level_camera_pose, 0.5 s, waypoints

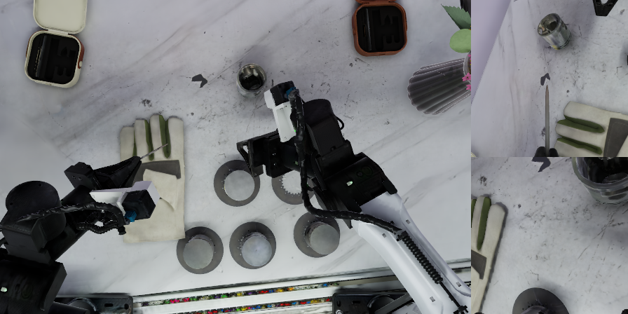R 64 761 68, -54 80 28, 83 45 32, 85. L -152 672 21, 56 55 62, 34 53 -78, 2. Camera 865, 2 100 5, 100 -2 0
R516690267446580528583545532085 L462668255556555562534553422002

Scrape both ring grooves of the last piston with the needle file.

R524683282440542569576503564086 L462668255557554562534553422000
